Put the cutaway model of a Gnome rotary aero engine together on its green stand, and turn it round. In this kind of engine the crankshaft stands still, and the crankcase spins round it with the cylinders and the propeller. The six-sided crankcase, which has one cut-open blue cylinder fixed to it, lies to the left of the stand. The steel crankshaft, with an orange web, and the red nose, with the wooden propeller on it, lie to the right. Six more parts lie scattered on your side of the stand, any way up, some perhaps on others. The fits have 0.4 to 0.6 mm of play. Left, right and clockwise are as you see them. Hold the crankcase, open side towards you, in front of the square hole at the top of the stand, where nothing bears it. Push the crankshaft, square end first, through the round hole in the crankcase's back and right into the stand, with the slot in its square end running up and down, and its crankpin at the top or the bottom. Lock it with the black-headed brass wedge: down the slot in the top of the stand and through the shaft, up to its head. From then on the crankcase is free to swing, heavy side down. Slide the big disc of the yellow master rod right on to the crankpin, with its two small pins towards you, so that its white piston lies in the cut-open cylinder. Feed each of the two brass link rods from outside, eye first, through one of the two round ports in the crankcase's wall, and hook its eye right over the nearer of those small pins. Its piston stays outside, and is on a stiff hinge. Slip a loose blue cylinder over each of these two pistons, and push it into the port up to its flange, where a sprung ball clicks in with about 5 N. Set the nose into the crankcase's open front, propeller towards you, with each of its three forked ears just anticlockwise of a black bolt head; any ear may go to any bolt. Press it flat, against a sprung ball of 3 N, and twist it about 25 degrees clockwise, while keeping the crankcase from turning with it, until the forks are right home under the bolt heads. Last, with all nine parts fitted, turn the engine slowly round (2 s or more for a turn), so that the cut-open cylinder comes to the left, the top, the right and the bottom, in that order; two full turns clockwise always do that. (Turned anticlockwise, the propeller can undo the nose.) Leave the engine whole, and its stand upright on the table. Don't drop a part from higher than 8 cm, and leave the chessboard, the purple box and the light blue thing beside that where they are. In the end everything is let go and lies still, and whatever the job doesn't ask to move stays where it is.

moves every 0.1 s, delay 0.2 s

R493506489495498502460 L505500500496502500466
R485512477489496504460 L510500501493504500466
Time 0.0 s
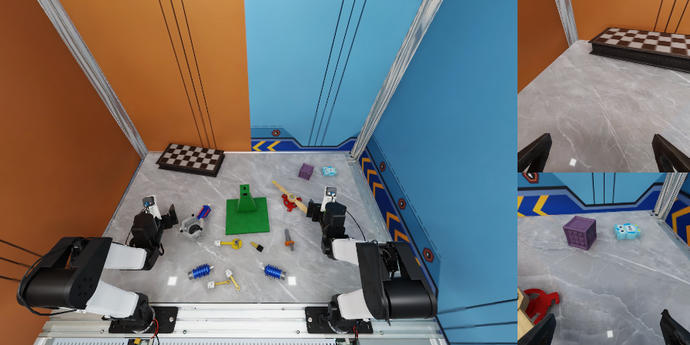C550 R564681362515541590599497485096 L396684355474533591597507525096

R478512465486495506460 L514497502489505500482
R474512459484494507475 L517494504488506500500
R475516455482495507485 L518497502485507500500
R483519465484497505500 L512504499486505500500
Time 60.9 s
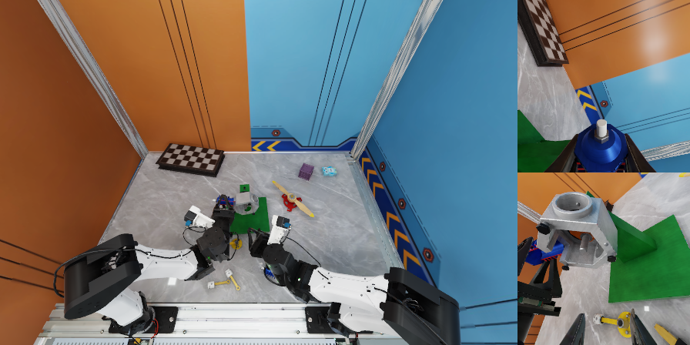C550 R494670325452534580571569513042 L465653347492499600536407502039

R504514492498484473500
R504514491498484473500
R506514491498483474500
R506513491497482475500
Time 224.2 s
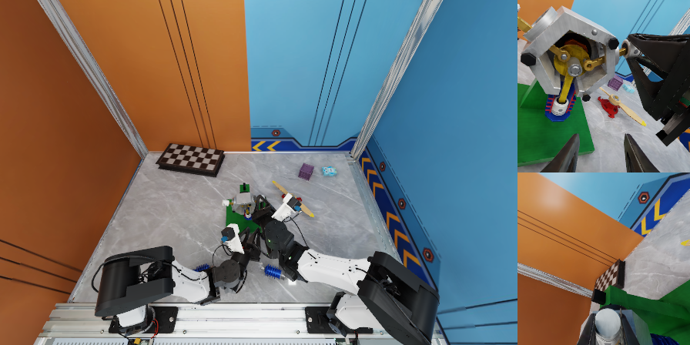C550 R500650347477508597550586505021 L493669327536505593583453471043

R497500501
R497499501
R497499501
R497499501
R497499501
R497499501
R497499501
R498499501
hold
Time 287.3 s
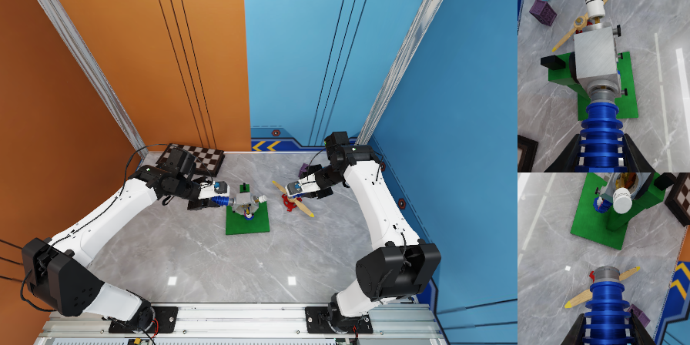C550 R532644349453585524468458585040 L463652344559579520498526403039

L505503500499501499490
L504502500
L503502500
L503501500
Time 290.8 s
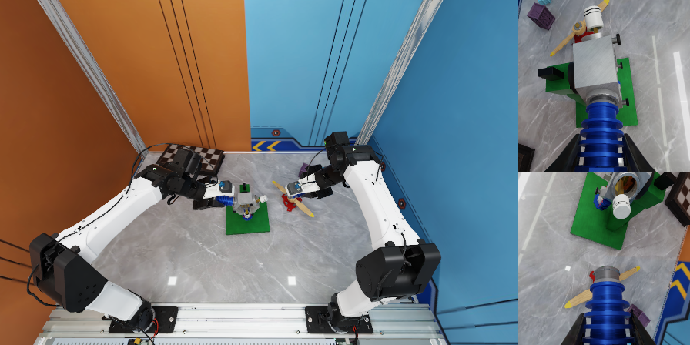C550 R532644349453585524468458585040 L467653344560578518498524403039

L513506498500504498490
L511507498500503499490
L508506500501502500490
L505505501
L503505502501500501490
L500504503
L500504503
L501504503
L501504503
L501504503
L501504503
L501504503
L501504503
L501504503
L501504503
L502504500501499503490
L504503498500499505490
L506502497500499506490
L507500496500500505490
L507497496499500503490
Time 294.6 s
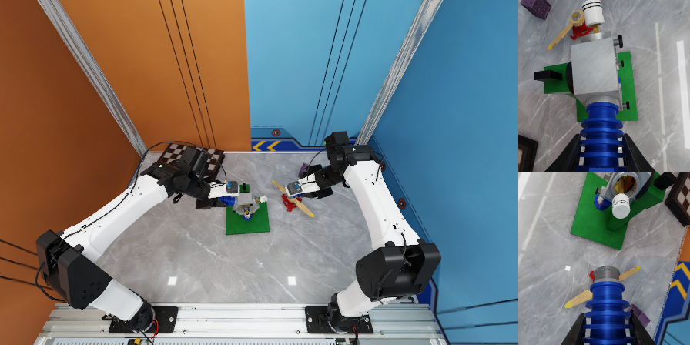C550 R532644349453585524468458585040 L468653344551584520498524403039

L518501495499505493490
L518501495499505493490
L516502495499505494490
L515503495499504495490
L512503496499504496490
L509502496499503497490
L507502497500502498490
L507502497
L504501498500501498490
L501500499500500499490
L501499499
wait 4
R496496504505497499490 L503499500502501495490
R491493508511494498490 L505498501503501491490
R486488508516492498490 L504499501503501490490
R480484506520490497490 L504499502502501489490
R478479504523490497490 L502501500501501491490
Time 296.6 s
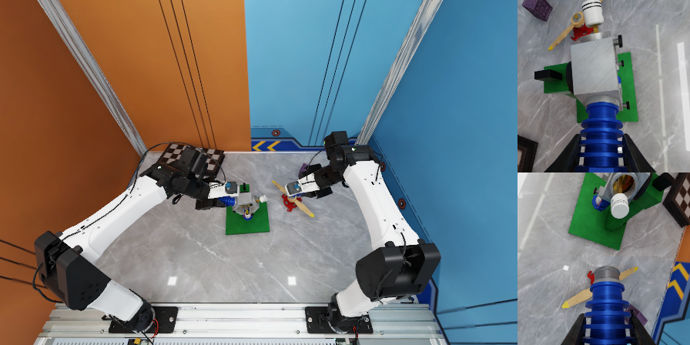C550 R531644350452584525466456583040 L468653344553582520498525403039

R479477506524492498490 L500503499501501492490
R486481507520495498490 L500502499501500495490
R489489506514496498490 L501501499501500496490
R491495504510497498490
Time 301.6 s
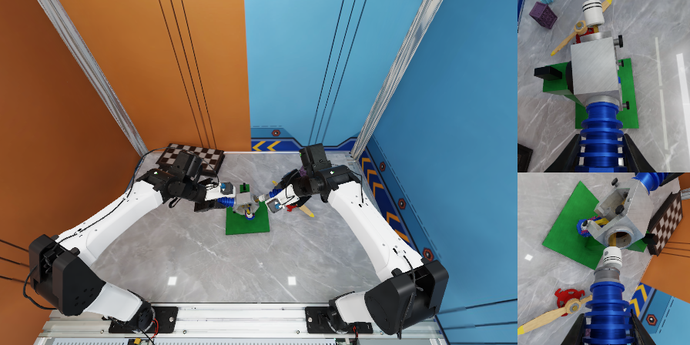C550 R514645347447577537451437561040 L468654344560577520500525403039

R498498504
R499498504
R499498504
R499498504
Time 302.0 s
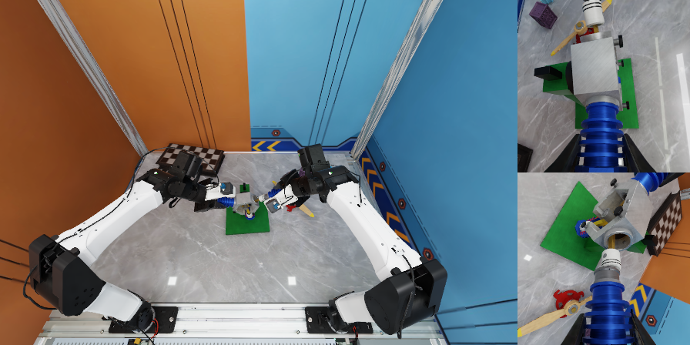C550 R513645348447576537451437560040 L468654344560577520500525403039

R499498503
R499499502
hold
R499500501499500500490
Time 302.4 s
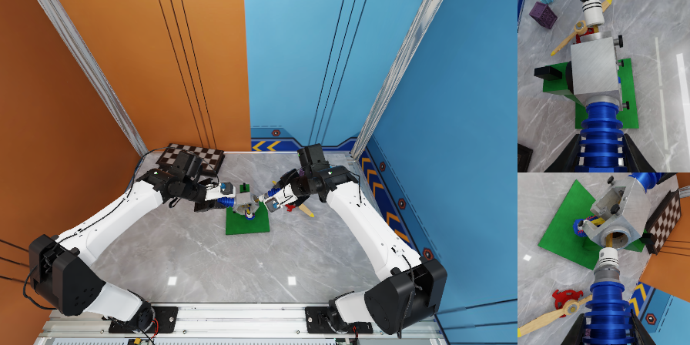C550 R513645348447576538452436561040 L468654344560577520500525403039

R498502500
R497502500
R497500499499498500490
R498499499
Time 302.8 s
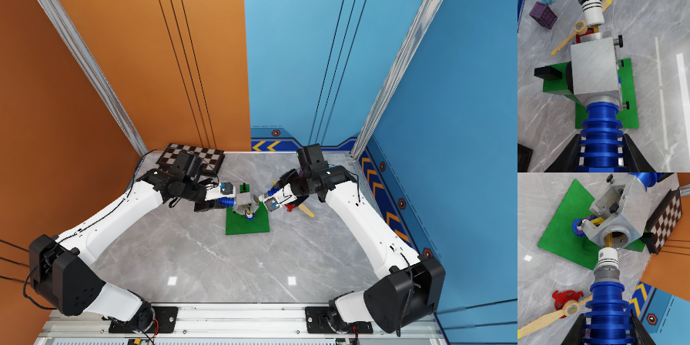C550 R512646349448576538453437561040 L468654344560577520500525403039

R498499500
R497499500
R497499500
R496500499
R495500499
R495501499
R495502499499498501490
R500500500500500500490
hold
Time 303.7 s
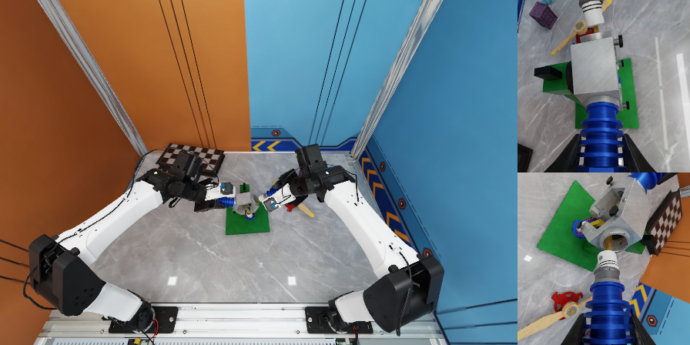C550 R511646349447576538452437561040 L468654344560577520500525403039

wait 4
R502499500
R505498501
R507497501
R507496501
R507495500
R507493500
R507491499
R507489500
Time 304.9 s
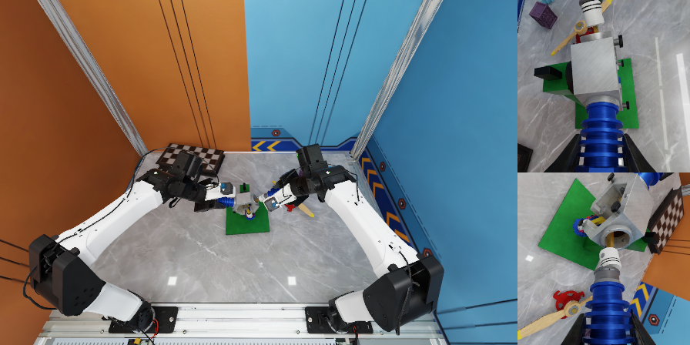C550 R513646349448577538453438562040 L468654344560577520500525403039

R505490499
R503491499
R501492499
R501492499
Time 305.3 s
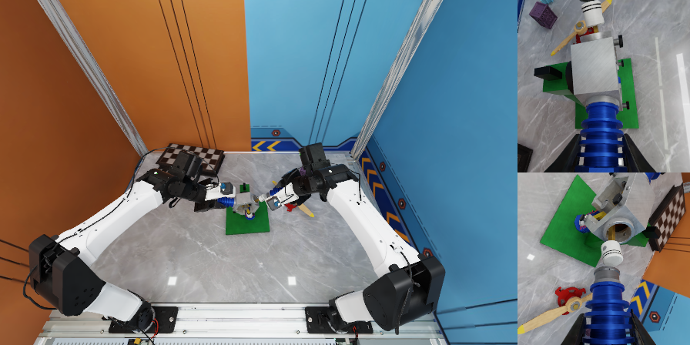C550 R514646349449577538453438563040 L468654344560577520500525403039

R501491499
R500491499
R500493499
R499496498
R500499498
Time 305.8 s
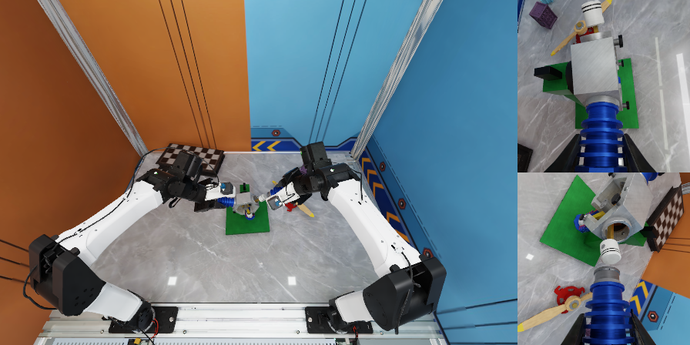C550 R515645349448577538452438562040 L468654344560577520500525403039

hold
hold
hold
hold
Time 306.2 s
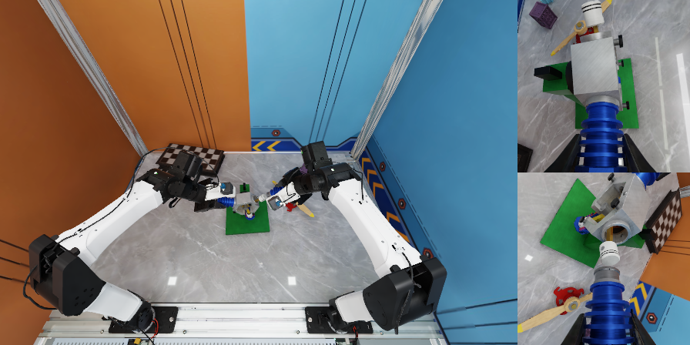C550 R514644349447576537452437561040 L468654344560577520500525403039

R499497499499501497490
R498495498498501493490
R498495499497502492490
R498502499497502492490
R499509498496502493490
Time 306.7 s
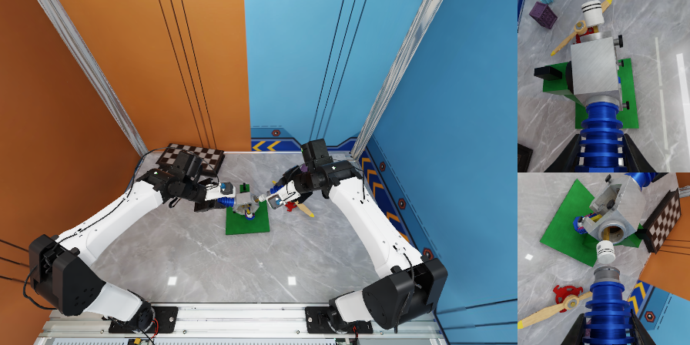C550 R514641349448577537451437561040 L468654344560577520500525403039

R500511498495503493490
R498507501497502494490
R496504502498502495490
R497504502499502496490
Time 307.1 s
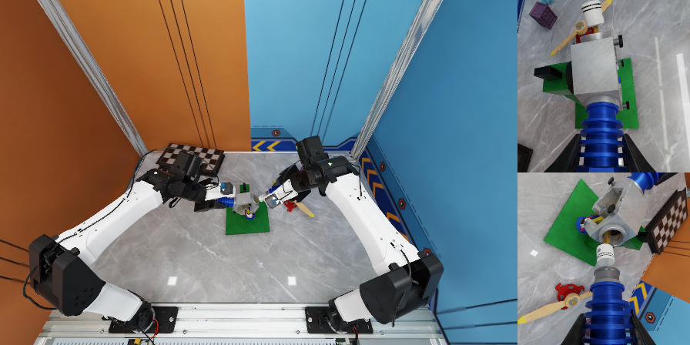C550 R513641348451580535448441562040 L468654344560577520500525403039

R499505501498502497490
R501505501498503497490
R501505501498503497490
R501505501499503497490
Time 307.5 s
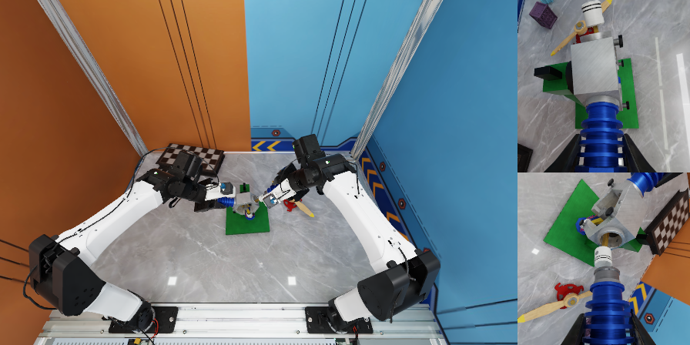C550 R512641348453581535446442561040 L468654344560577520500525403039

R500505501499502497490
R500505501499502498490
R501504501
R501502501
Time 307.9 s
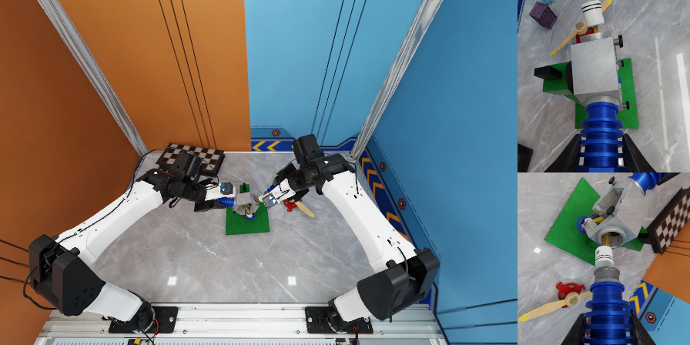C550 R512641349454582535446443562040 L468654344560577520500525403039

hold
hold
hold
hold
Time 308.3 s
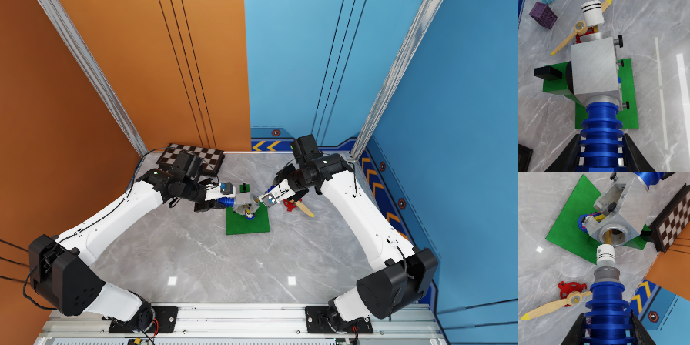C550 R512642349456582535447444563040 L468654344560577520500525403039

R498502500
R496504500499501500490
R495505500
R496506501499500500490
R498505501
R499504502
R500504501
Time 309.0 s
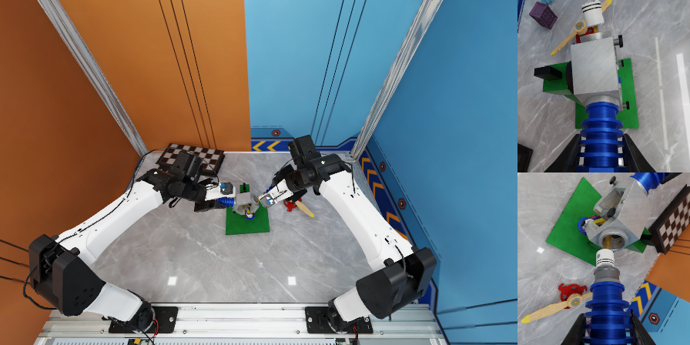C550 R511642348456583535447445564040 L468654344560577520500525403039

R500504501
R500503501
R500503501
R500502501
hold
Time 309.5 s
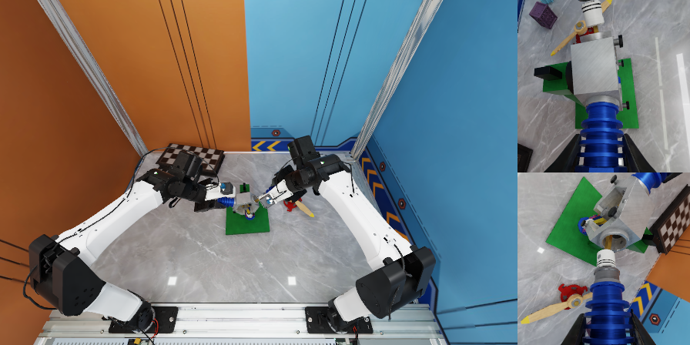C550 R511643349456583535447445564040 L468654344560577520500525403039

R499501500
R499501500
R499502500
R498502500
R498502500
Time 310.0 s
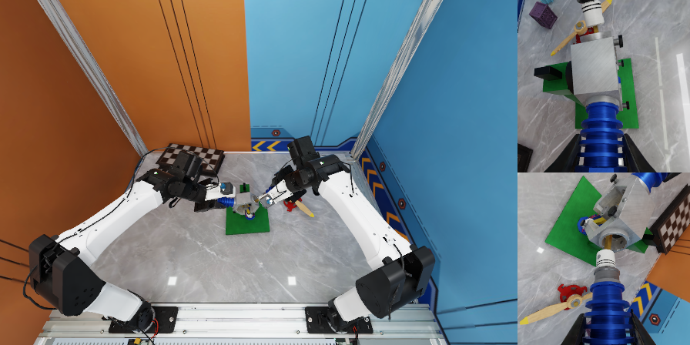C550 R511644349456583535447445564040 L468654344560577520500525403039

R497501500499499499490
R498501500
R498500500
R499499499
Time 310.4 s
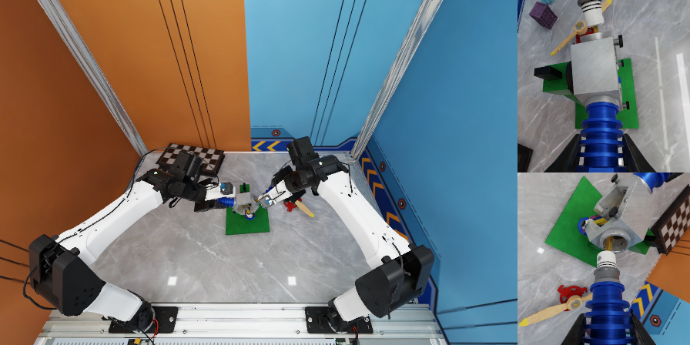C550 R510645349456583534446445564040 L468654344560577520500525403039

R498499499500500500490
R498500499
R498500499501501500490
R499500499
hold
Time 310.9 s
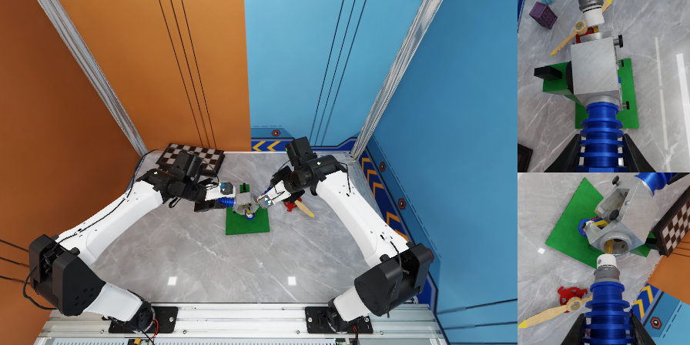C550 R510645349456583533446445564040 L468654344560577520500525403039

R498500499
R498500499
R497501499
R497502500
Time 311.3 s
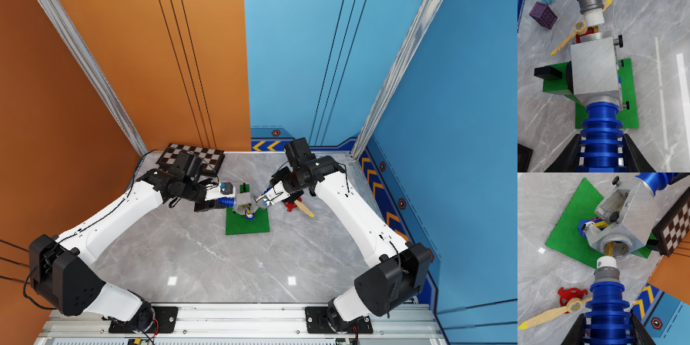C550 R509646349456583534446446564040 L468654344560577520500525403039

R497502500
R496502500
R496501500
R496502500
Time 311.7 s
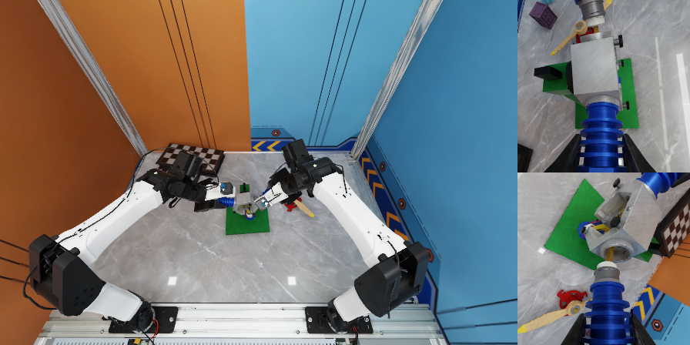C550 R508647349456583534446446564040 L468654344560577520500525403039

R496502500
R496503500
R496502500
R496502501
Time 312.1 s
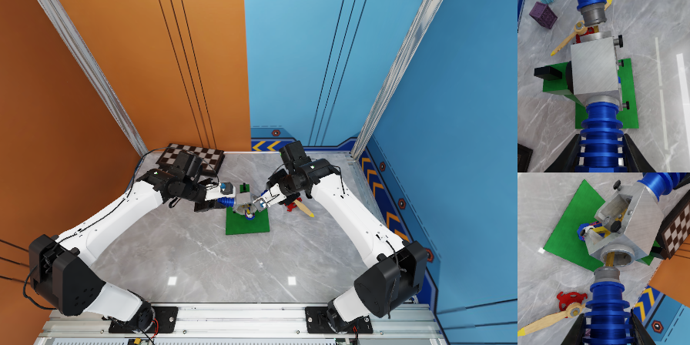C550 R507648348457583534446446564040 L468654344560577520500525403039

R497501501
R498500501
hold
hold
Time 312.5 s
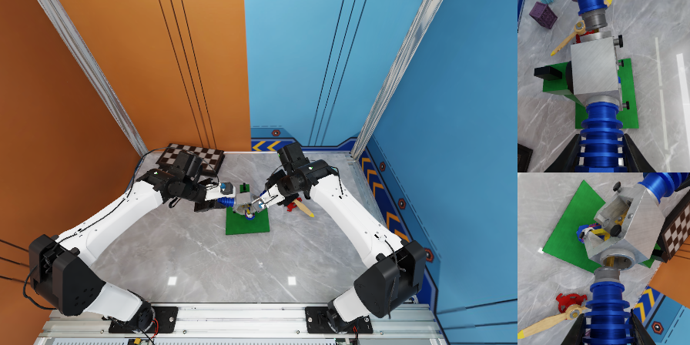C550 R506649348457583534446446564040 L468654344560577520500525403039

hold
hold
hold
hold
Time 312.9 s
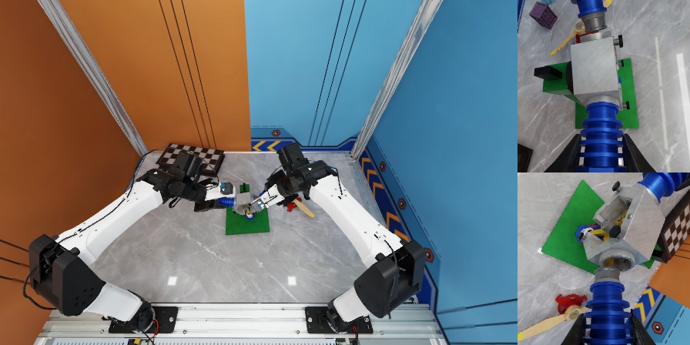C550 R505649349456583534446445564040 L468654344560577520500525403039

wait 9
R501498500500501502490
R501497500500502503490
R500495500500502504490
R499494500500501505490
R498494500500501505490
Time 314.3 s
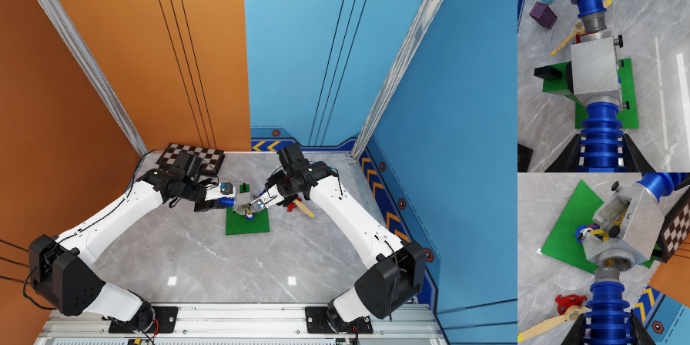C550 R505649349456583535447445565040 L468654344560577520500525403039

R497493500500500506490
R497493500499500506490
R496493500499500507490
R496494499500500505490
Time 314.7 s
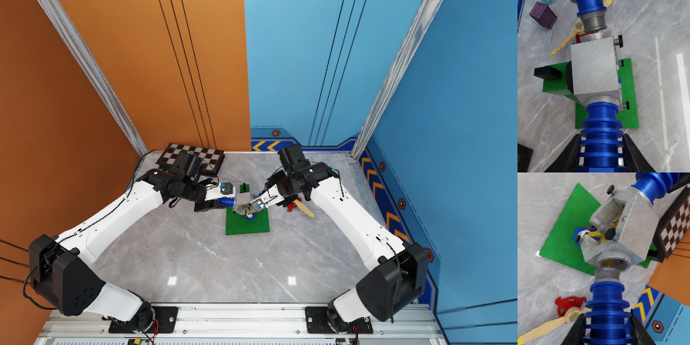C550 R505648348454582535449443565040 L468654344560577520500525403039

R494495498500499504490
R495496498500499503490
R497496500
R497496499
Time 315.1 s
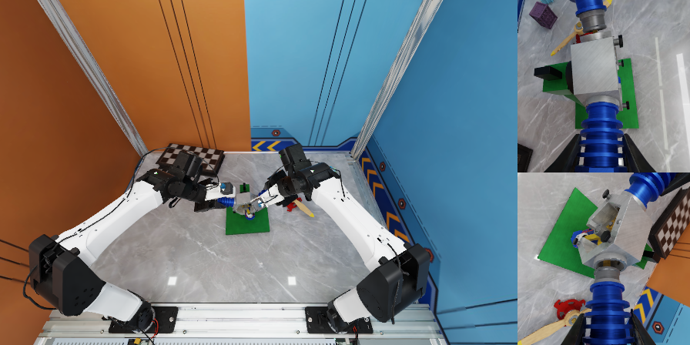C550 R504648348452580535451442566040 L468654344560577520500525403039

R497497499
R497497499
R497496499
R497497499
R498497499
R499498500
hold
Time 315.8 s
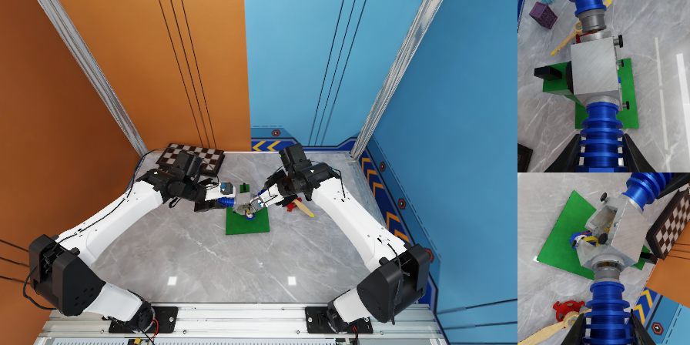C550 R504647348451580535452442566040 L468654344560577520500525403039

hold
hold
hold
R500500500
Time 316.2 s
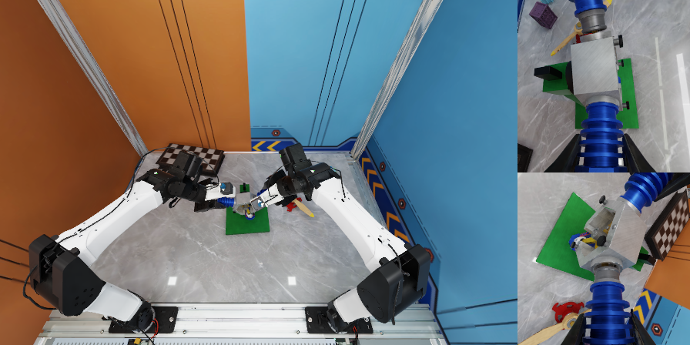C550 R503647348450579535452441565040 L468654344560577520500525403039

R499501500
R498501500
R498502500
R497502500
R497503500499499500490
R496503499
R495504499
R495504499
R496504499
R497504500
R497505500
R497505500
R497505500
R499505500
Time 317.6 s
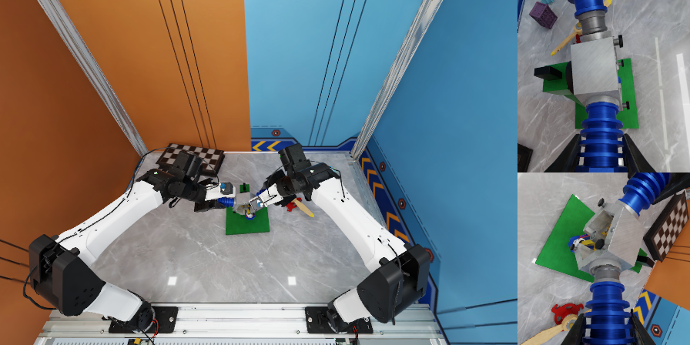C550 R503647348449579535452441565040 L468655344560577520500525403039

R499505500
R499505500
R499505500
R499504500
R499505500
R499504500
R502503501
R505503501499501499490
R506503501
R507503502
R507504502
R507505502
R507505502
R505504501
R503504499
R503504499
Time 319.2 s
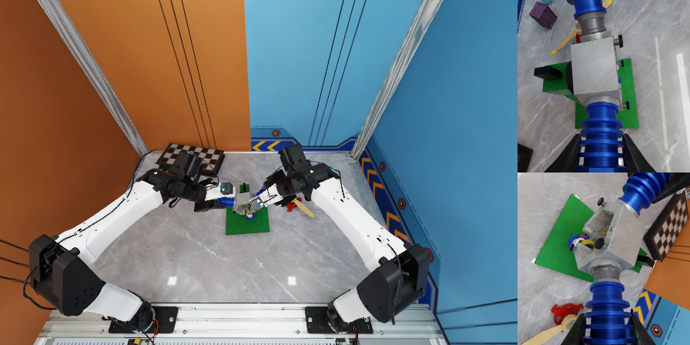C550 R503647348449579535453441565040 L468655344560577520500525403039

R502504499
R502505500498500499490
R502505500
R500505499
R499505498498499499490
R499505498
R499505499
R499505499
R499505498
R499505499
R499505498
R499505499
R499505499
R502504499
R505503499498501500490
R506503499
R506503499
R506503499
R506503499
R506503499
R504503499
R502500498499500499490
R502500498
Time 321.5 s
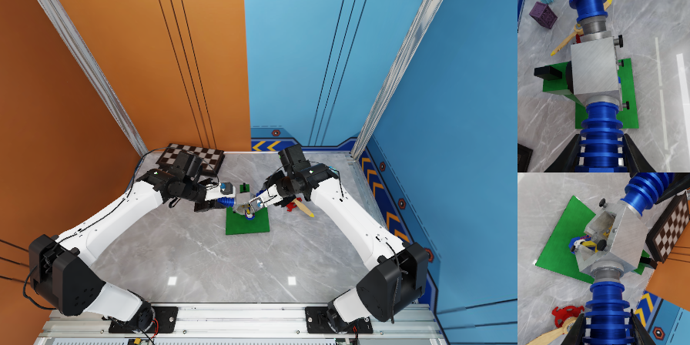C550 R502648348449579534453441566040 L468655344560577520500525403039

R502500498
R503500498
R503500499
R502500498
R500500498499500499490
hold
R500501498
R501500498
R501500498
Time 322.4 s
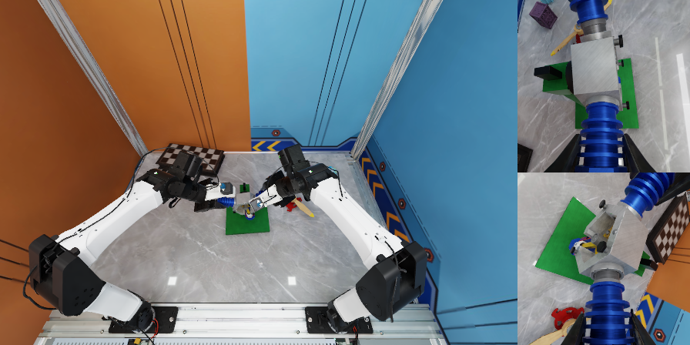C550 R502648348448579533453442566040 L468655344560577520500525403039

R501500498
R502500498
R501500498
R501500498
R501500498
R501500498
R502500498
R502500498
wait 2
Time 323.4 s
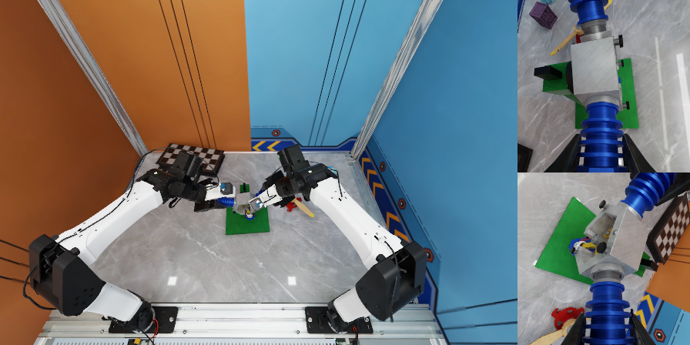C550 R502648348449579533453442566040 L468655344560577520500525403039

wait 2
R498500498499501499490
R496501497498503499490
R496501497498503499490
R494503497498501501490
R492505496497499502490
R492505496498498502490
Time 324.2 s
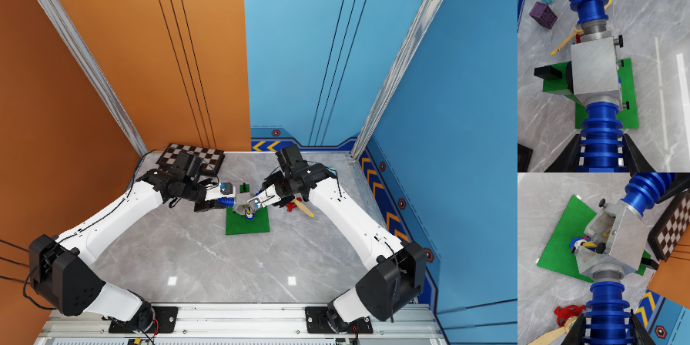C550 R502648348451580534453443567040 L468655344560577520500525403039

R490507494497498502490
R489508493496497502490
R490509492496497502490
R488509491495496502490
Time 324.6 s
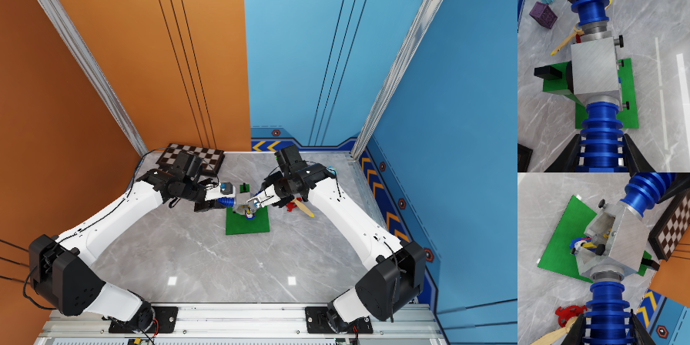C550 R501649348452581534454443568040 L468655344560577520500525403039

R487509490495495502490
R487509490495495502490
R484509490495495503490
R481509490495494504490
R479508490495493504490
R482510490495494504490
R487509489495495504490
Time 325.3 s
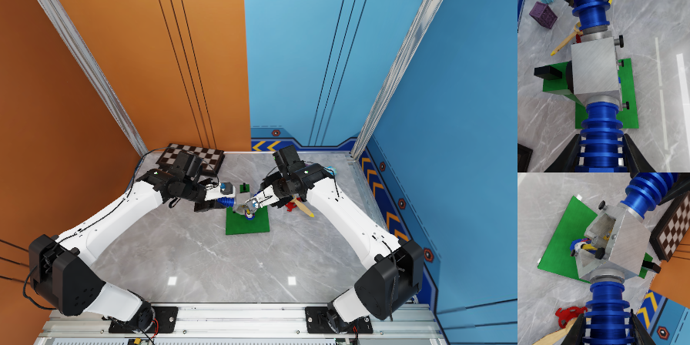C550 R500649348452581534453444568040 L468655344560577520501525403039

R490511489494496504490
R492513488494496504490
R489512487494495504490
R487511487494495503490
R487511487494495503490
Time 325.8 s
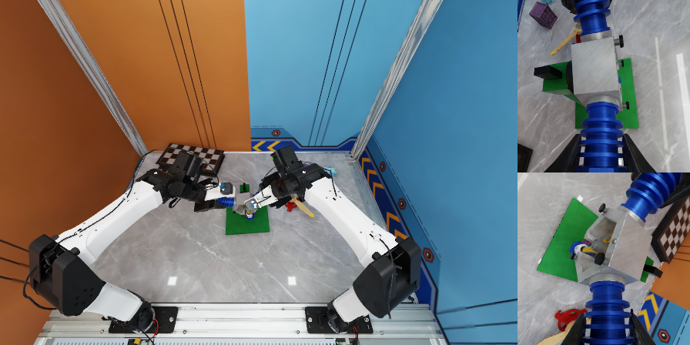C550 R500650348452581533453444568040 L468655344560577520501525403039

R487510488495495503490
R488511489495495503490
R488511490496495502490
R491510491496496502490
R493509493497497502490
R495507494498498501490
R497506496
R497506496
R499504497499499501490
R500502499500500501490
R502500501
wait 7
L502499499
hold
hold
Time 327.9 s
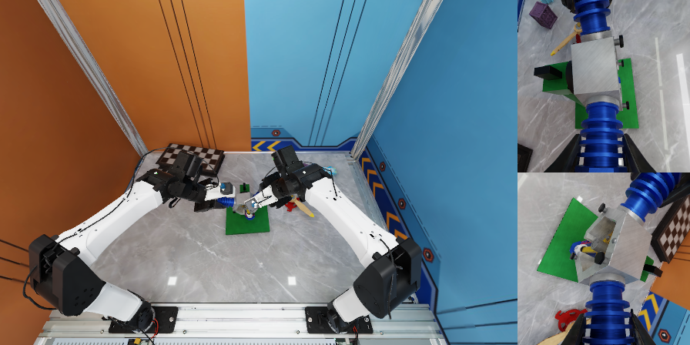C550 R500650348451581533454444569040 L468655344560577520501525403039

hold
hold
hold
R500501499501500499530
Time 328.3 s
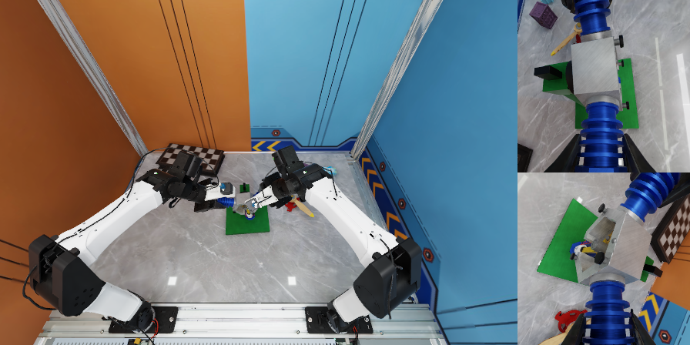C550 R500650348451581533454444569040 L468655344560577520501525403039

R500501499501500499530
R501500500501501499527
R499494504503501501500
R498492507504501501500
R498492507504501501500
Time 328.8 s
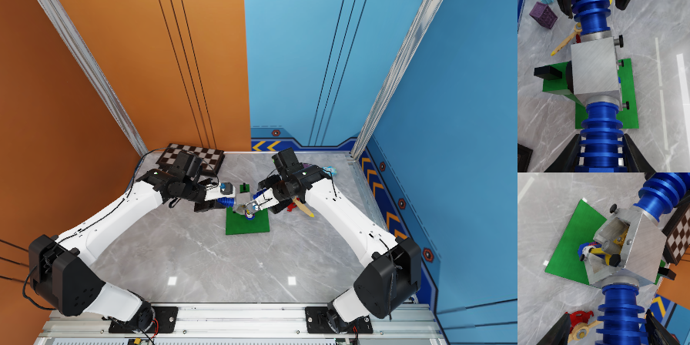C550 R501652346452583530453447570068 L468655344560577520501525403039

R498492507504501501500
R498492506504501501500
R498493505503501501500
R498494502
R499497500
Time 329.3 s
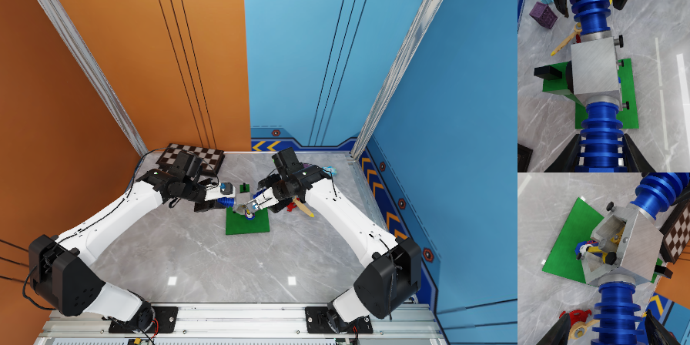C550 R501652347452582532453446570069 L468655344560577520501525403039

R501499496498499500500
R503501493496499499500
R509495490496501499500
R516489488496502498500
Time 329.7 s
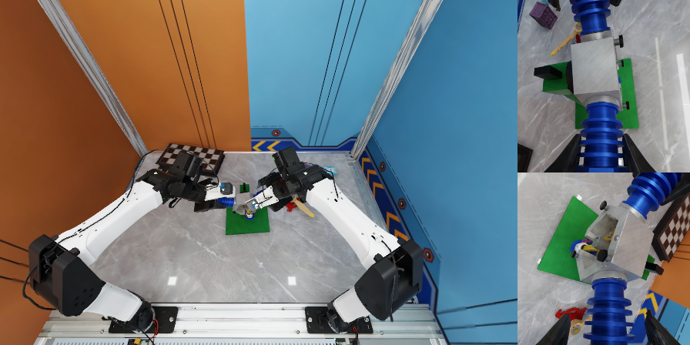C550 R501650347452581534454444568069 L468655344560577520501525403039

R510469487500502498500
R502451488505502499500
R498458487510506498500
R497475484511510496500
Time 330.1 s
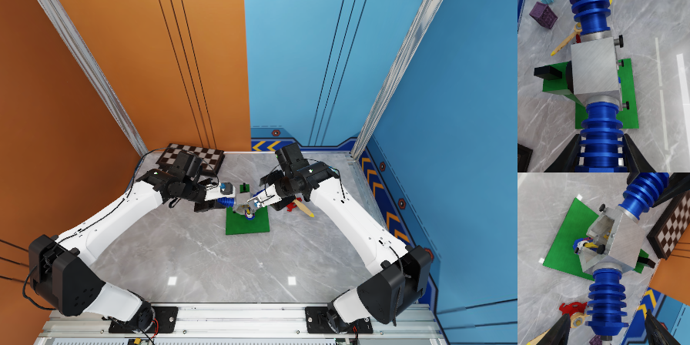C550 R502643346452580536454443568069 L468655344560577520501525403039

R506497485512515496500
R513507495514520497500
R516517500515521499500
R512516501517521502500
